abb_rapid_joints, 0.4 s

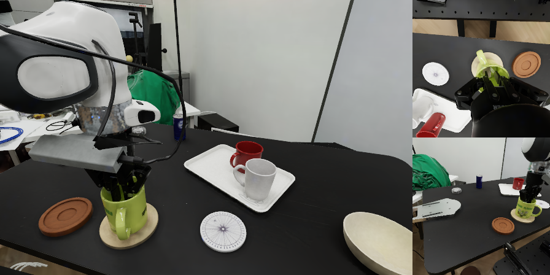R joints 8 10 -6 -167 25 177 -23, 324 -28 82, 0 0 -100, 0 100 0, 26. Camera 33 -261 392, 89 17 -43, 20 -98 3
MoveAbsJ [8.0,9.9,-6.4,-166.6,25.0,177.0,-23.1], vmax, fine, tool0;
g_MoveTo 26.1;

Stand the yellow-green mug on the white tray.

MoveAbsJ [9.3,9.4,-7.6,-166.7,24.7,176.6,-22.7], vmax, fine, tool0;
g_MoveTo 25.9;
